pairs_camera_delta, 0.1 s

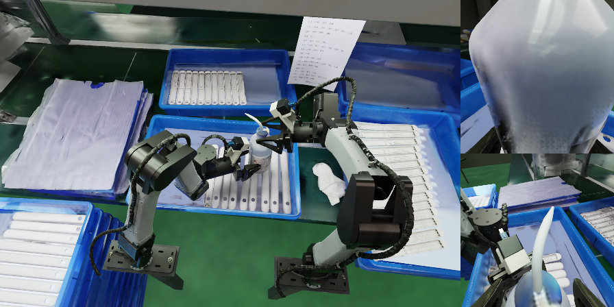R 95 -61 770, -93 -3 37, 26 -78 57, 67. L 85 13 867, 94 -24 24, 34 74 -57, 70. Camera 874, 2 -53 -85

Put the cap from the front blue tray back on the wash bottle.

R: position x=+15 y=+1 z=-7 rotation rx=-0.2 ry=+1.7 rz=-1.0 grip=+1 | L: grip=-40
